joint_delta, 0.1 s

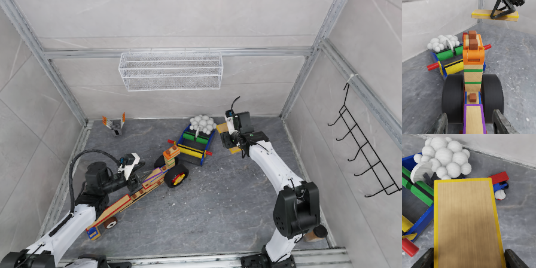R joints 13 101 86 -33 2 -4, 475 -201 185, 65 11 -75, 25 -97 8, 66. L joints -6 71 33 13 43 17, 330 153 184, 59 -75 -29, -78 -62 2, 45. Camera -67 -30 912, 61 -4 -79, -5 -100 2

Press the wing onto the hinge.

R538501543464516513460 L500500500500500500501
